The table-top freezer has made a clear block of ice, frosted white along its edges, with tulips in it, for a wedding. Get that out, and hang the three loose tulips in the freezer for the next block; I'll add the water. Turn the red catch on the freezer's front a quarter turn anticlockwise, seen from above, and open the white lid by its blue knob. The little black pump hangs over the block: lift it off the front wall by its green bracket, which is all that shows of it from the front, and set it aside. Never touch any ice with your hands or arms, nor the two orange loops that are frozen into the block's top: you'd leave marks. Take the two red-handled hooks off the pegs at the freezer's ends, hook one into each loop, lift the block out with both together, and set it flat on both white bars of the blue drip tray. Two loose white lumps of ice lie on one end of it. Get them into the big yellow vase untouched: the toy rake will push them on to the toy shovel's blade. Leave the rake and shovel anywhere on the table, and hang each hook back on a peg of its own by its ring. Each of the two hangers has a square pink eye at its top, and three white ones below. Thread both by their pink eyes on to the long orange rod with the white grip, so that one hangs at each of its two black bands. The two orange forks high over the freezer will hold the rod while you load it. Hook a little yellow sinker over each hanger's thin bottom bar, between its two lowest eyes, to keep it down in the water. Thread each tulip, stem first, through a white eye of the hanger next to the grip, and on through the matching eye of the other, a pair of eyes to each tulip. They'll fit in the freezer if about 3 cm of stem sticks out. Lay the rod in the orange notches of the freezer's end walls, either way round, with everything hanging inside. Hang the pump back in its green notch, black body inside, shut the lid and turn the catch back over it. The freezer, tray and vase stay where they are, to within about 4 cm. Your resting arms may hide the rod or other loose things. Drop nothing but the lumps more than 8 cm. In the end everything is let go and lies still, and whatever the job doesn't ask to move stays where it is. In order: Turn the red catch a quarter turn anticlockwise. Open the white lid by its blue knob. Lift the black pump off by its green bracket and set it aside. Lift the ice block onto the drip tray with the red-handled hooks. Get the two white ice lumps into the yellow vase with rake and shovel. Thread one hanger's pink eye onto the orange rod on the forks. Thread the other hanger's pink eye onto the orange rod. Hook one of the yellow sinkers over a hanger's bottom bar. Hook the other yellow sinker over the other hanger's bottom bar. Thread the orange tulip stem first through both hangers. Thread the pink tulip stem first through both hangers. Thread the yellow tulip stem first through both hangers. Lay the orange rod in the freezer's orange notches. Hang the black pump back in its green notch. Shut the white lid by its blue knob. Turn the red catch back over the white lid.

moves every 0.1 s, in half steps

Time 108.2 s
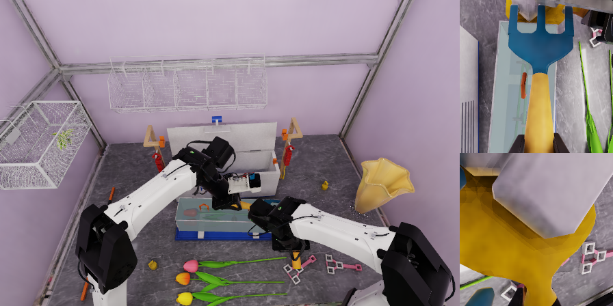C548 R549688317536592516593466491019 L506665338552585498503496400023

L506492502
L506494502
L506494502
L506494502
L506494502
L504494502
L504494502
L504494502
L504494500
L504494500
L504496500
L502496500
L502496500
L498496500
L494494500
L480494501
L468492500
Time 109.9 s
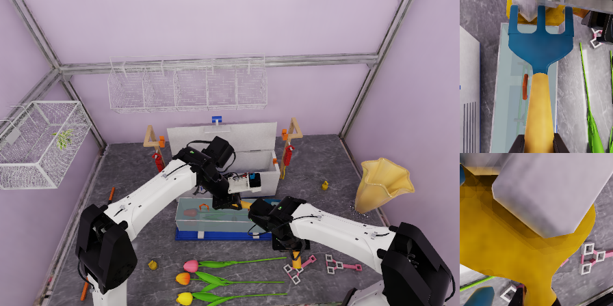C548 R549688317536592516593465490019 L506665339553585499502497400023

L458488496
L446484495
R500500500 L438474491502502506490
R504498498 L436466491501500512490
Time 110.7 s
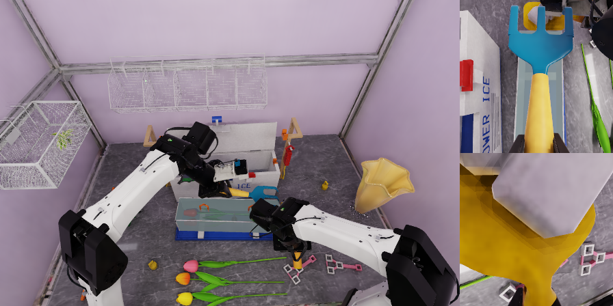C548 R550687317534592518594467490019 L498652342558581503500504400023

R551446515514514499490 L393484475491496524490
R559430515512520497490 L389494472489498523490
R554434511508516494490 L407502471489498521490
R552424511508516494490 L423504470489500519490
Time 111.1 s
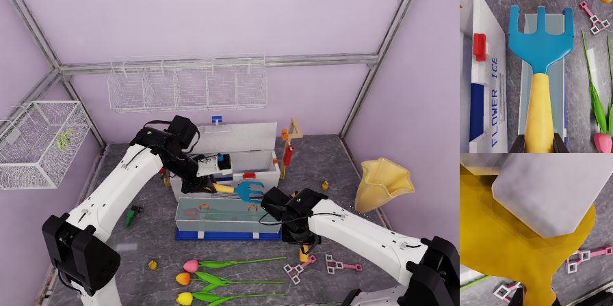C548 R555679320533593519594471481019 L487648343557582505501505400023

R558422505506516492490 L435504469489500517490
R558428503504516492490 L441504469489500517490
R564424503506512492490 L449506471489498517490
R568422503506508490490 L457506472489498517490
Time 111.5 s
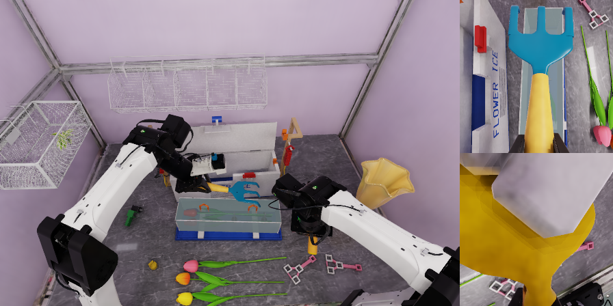C548 R561669322533593518592472474019 L484648343556582504500505400023

R562430505508506490490 L463508472489498517490
R566428509511502489490 L463506474489498515490
R570428509511498487490 L463508474489498515490
R568434511511498487490 L463510474489496517490
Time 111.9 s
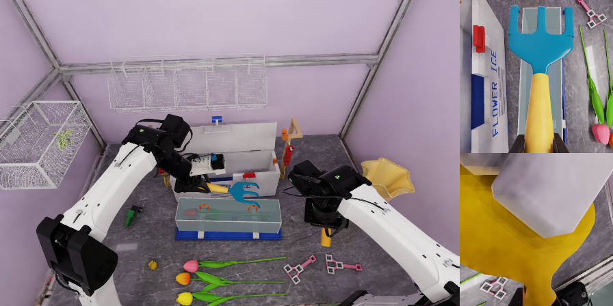C548 R569659324534592520592472471019 L483648343556583503500504400023

R570428509511496485490 L467510476491496516490
R572426508511494483490 L473510481493496514490
R568434505511494483490 L479508485493498512490
R573440514509500482490 L485510489494498508490
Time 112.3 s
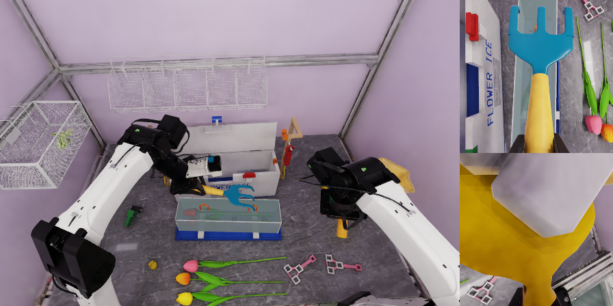C548 R577650326537590524591470472019 L480647340552585502501502400023

R579448522507504484490 L492512494496500506490
R586466540507514488490 L498508500
R584486552502518492490 L502506502
R562502547500514494490 L502506500
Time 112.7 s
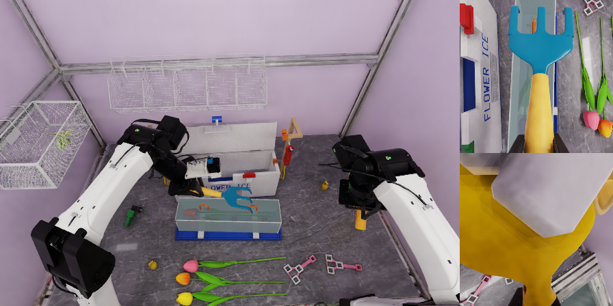C548 R590646330542588520587467465019 L479648340550586502501501400023

R558506549502508496490 L504506500
R556504545506506498490 L504504500
R546498538508504498490 L504506500
R538498534510502499490 L504504500
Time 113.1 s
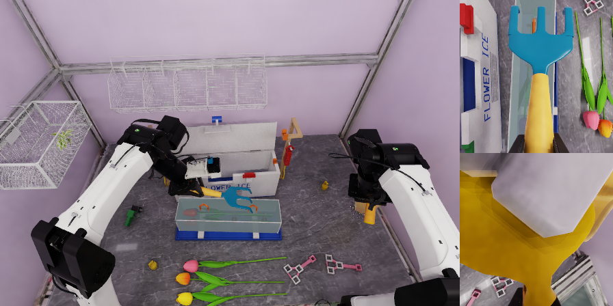C548 R598648334543588517586465462019 L479648340550586502501501400023

R530498532510498499490 L502504500
R521494525512500507490 L504504502
R511492521511502513490 L502504502
R497488518515500527490 L502502500
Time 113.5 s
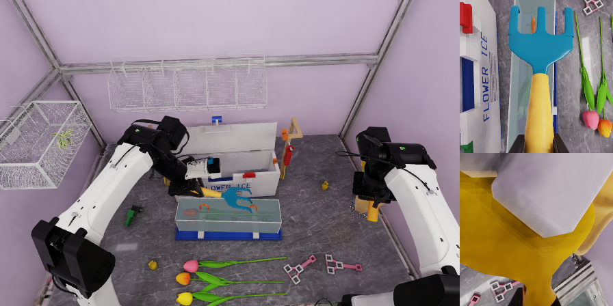C548 R600648336540590519587469462019 L479648340550587501501501400023

R489482519518500537490 L502502500
R485480517520500545490
R481478517522498549490
R477478515519498551490
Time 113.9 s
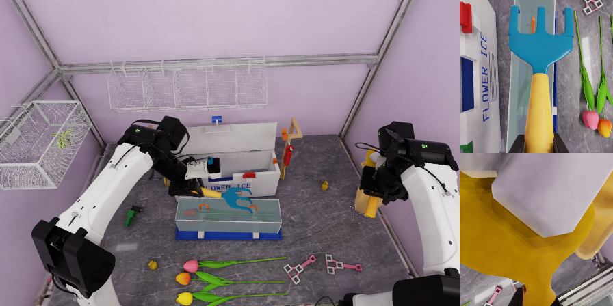C548 R600646338521594525590491458019 L479648339550587501501501400023

R475478513519496551490
R477482513516496539490
R477484513514496539490
R479482513516496541490
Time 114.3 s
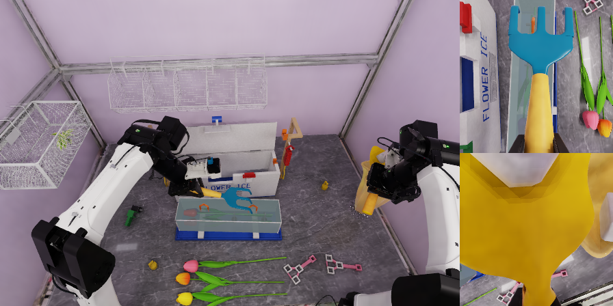C548 R598644338502595531590511458019 L479648339550587501501501400023

R485484511514496533490
R488486509513498527490
R486486509511496525490
R488488509509496520490
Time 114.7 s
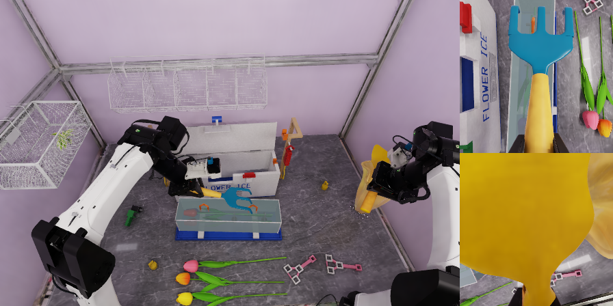C548 R597642338490593535588525459019 L479648339550587501501501400023

R494490510507498514490
R494494508505498510490
R496494508506500506490
R498494508506500504490
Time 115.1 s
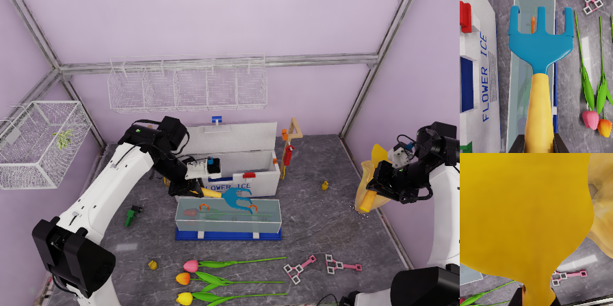C548 R596642338487592536587528460019 L479649340550587501501501400023

R500494508504502504490
R502494506
R502496506
R502500504
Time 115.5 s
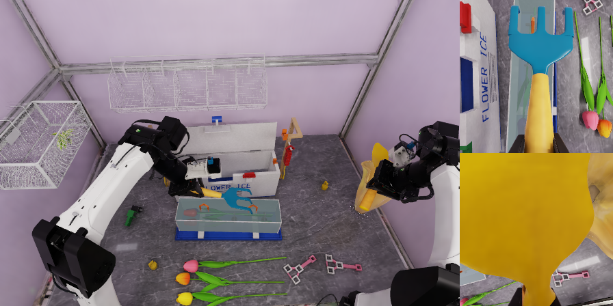C548 R596641339485592537587530461019 L479649340550586501501500400023

hold
hold
hold
hold
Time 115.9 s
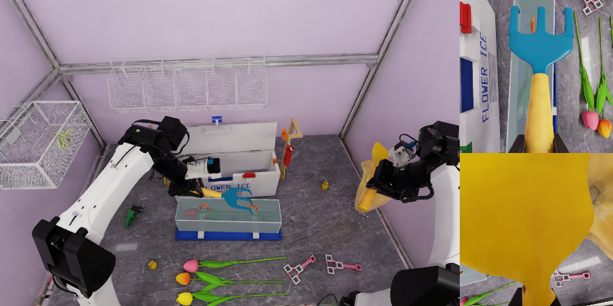C548 R596641339485591538587530461019 L479649339550586501501500400023

hold
hold
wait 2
R484504499496498496490 L494498498498494502490
R468506500492496494490 L488496495498490504490
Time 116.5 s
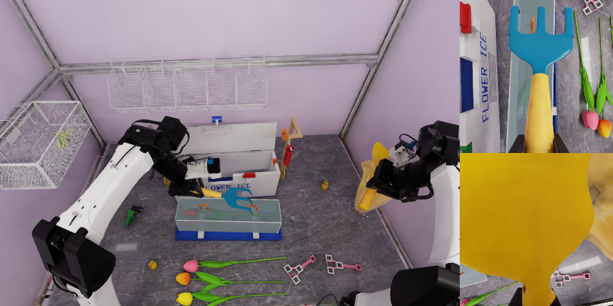C548 R595641340485592538587530460019 L479649339550586501501500400023

R442508497489492485490 L478490491498482506490
R426510492485492477490 L467486486498474510490
R425512486485494473490 L459480484499468512490
R431520481485498471490 L449470483503462514490
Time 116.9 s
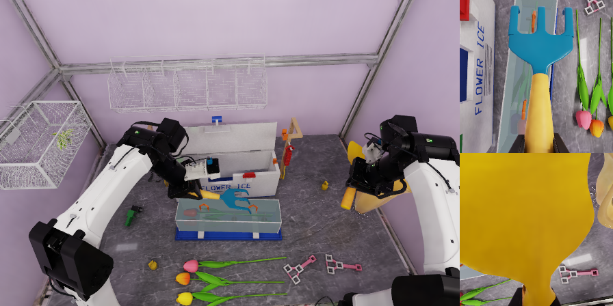C548 R581643341489594531592521468019 L477649338548588502510497401023

R437528477484502469490 L441466483505458514490
R451528478485504471490 L443472485505458514490
R465542482483504473490 L443476485503458514490
R477564487477506475490 L443480485503458514490
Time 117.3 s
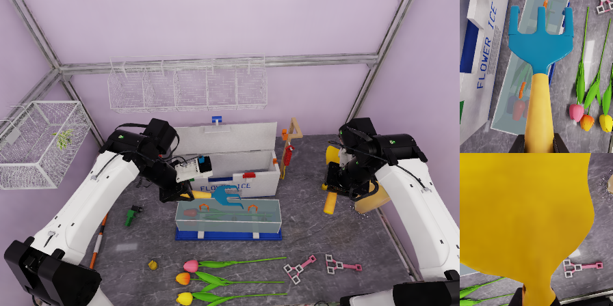C548 R570647339498597525595510470019 L471645335543590509526497403023

R479580489471506477490 L443482485501458514490
R482588497471504477490 L441482483503456514490
R488588501475502477490 L441480481503456514490
R494588504477500477490 L441480479503456514490
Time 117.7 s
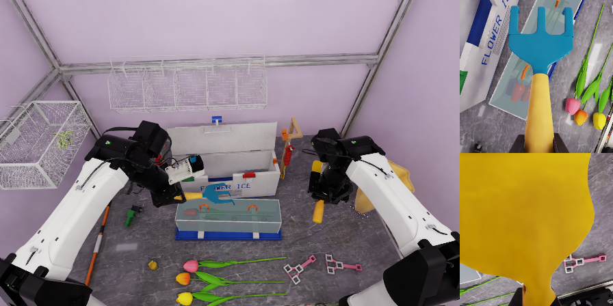C548 R565661339506599509595497469019 L465644332537591516542498409023

R500560502485500481490 L451482488505466512490
R506560506485498479490 L451486486505466510490
R512566509485494475490 L449488483503464510490
R514584509481492471490 L445486481505460512490
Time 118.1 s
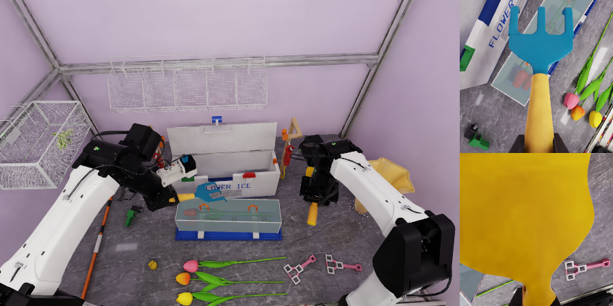C548 R565671342512599502595489470019 L461642330533592520554499416023

R514570503483492475490 L453484488507466510490
R516566503485492473490 L453484486507466510490
R520566503485490473490 L449486485505462510490
R522582503482486469490 L445486483505458510490
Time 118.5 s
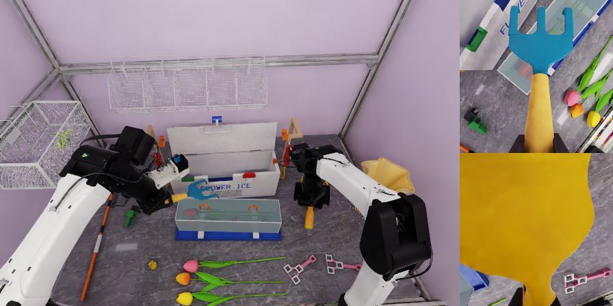C548 R565682344520598494594479473019 L457641328528593525564501423023

R520568497483488473490 L451488486506466508490
R518568495485488475490 L445486479508462508490
R518566493489488477490 L439486477510456508490
R516558491489488479490 L445488479509458510490
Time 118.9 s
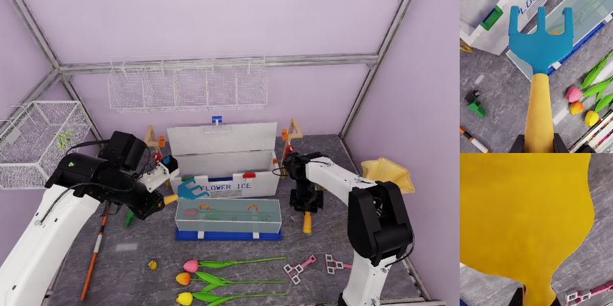C548 R566694345527596489593471477019 L452640324522593530575503434023

R515556487491490484490 L441484477512454509490
R512546491495490486490 L435484477512448509490
R512532491497490488490 L429488472512442509490
R511524489495492488490 L425488472514438509490
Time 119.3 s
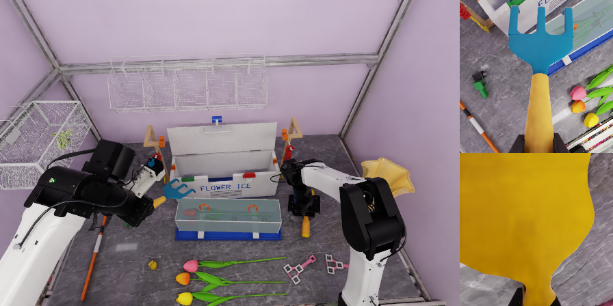C548 R567701345528595489593470478019 L445639320515592536587506450023

R511514487495492488490 L427496484514436509490
R511508485493492488490 L426504494514436507490
R513506481493492488490 L429518516516436507490
R513504481491492488490 L432526535518436507490
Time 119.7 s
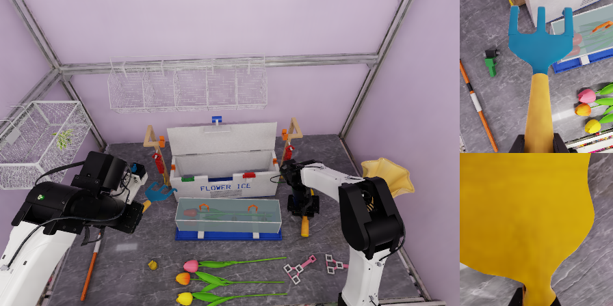C548 R567702346528595490593470478019 L438642318504592539596507474023

R513504479491492488490 L437534553522438507490
R513502479491492488490 L437538565524440507490
R511502479491494490490 L447526557524452507490
R511500483492496492490 L447528559524456507490
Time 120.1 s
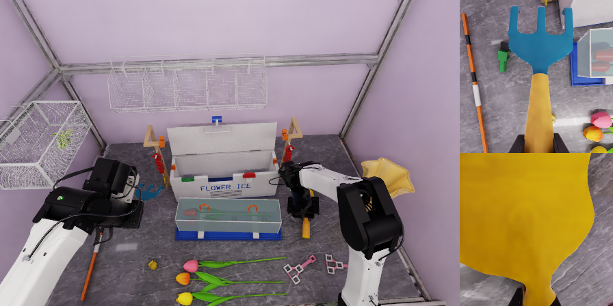C548 R567703344532594489592467481019 L432651323494591541600508497023

R509500488494498494490 L449534564524458509490
R504498492 L445546565520456509490
R500500496 L441554563520454509490
L439552561522454509490
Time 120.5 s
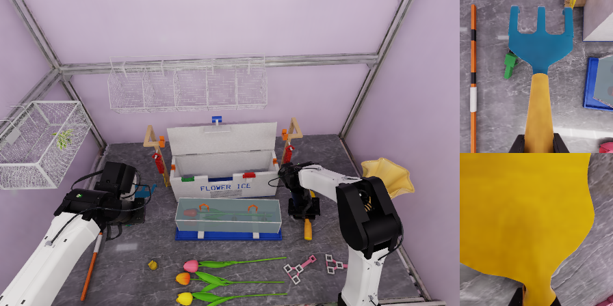C548 R568702343534593487592464482019 L427662330487590541599508513023

L435552557523454511490
L448526547523464511490
L448526547525464511490
L443528549527462511490
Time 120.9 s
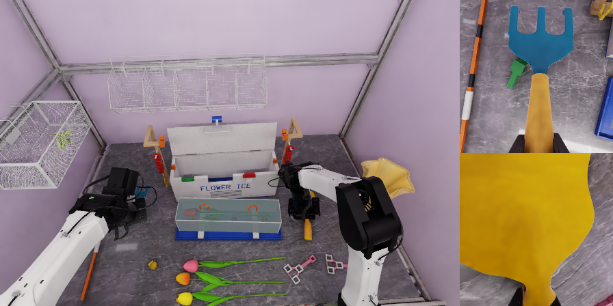C548 R568702343534593487592464483019 L423671334481588542596508527023

L440536547523460511490
L437542555523460511490
L437536565527460513490
L445518557527468513490
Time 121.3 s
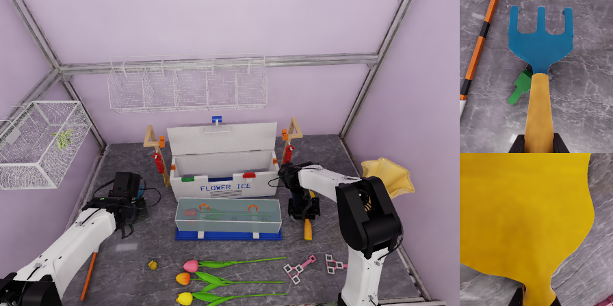C548 R568702343534593487592464483019 L418682340474587542591508540023

L447512567531470514490
L446506579533472514490
L450500572529474513490
L452498578529478513490
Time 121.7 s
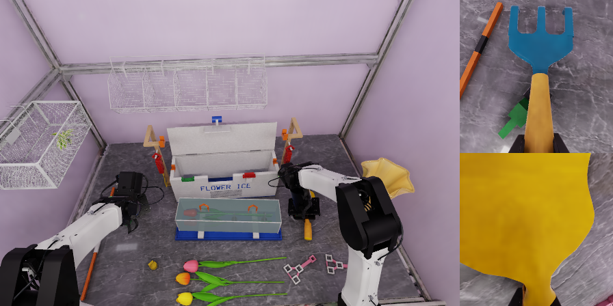C548 R568702343534593487592464483019 L414688349470584546588506547023

L456488588531480516490
L457482596533480516490
L459478606535482516490
L458470614539482514490
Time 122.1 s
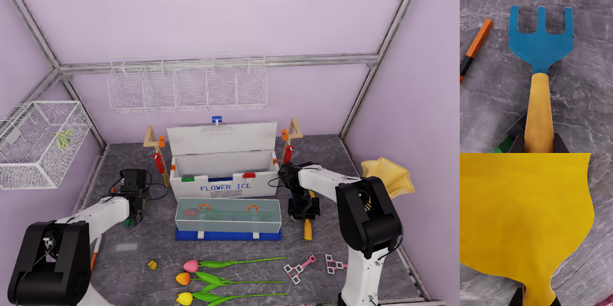C548 R568702343534593487592464483019 L413693360467580550587505550023

L458470618539484514490
L461466590533484514490
L462472586533484514490
L460476588533484516490
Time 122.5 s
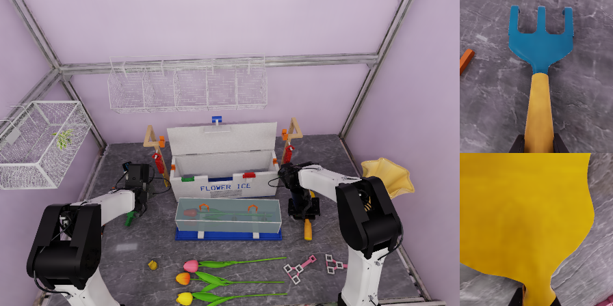C548 R568702343534593487592464483019 L411695372465574557586501551023

L459482598533484516490
L462480578529486513490
L463480562527486513490
L463482550525486513490
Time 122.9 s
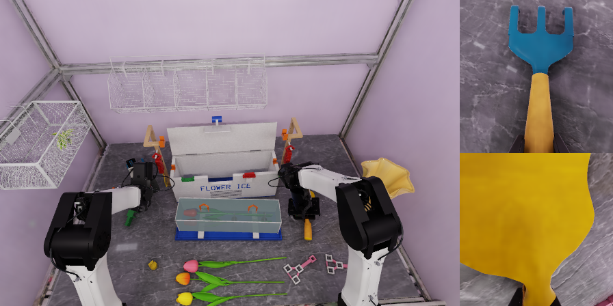C548 R568702343534593487592464483019 L411700381464570562585498552023

L464488548523486513490
L464490540521486513490
L464486532519486511490
L467486522515488511490
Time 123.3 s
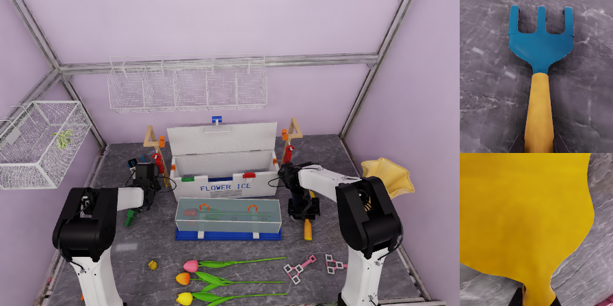C548 R568703343534593487592464483019 L410703385462566565585497553023

L469488516514488509490
L469492512512488509490
L469496510510488508490
L470498508508488508490
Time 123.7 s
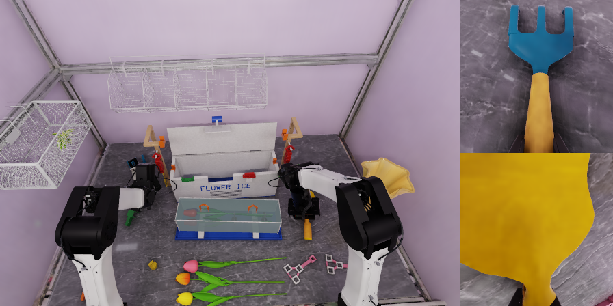C548 R568703343534593487592464483019 L410703386462564566585496553023

L470500504508488508490
L472500503506488508490
L472500501504488508490
L472500497502488508490
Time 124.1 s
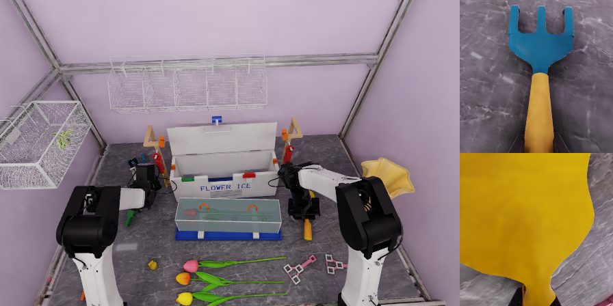C548 R568703343534593487592464483019 L409703387462563567585495553023

L472500497502488508490
L472500497502488508490
L472500497502488508490
L474500497502490506490
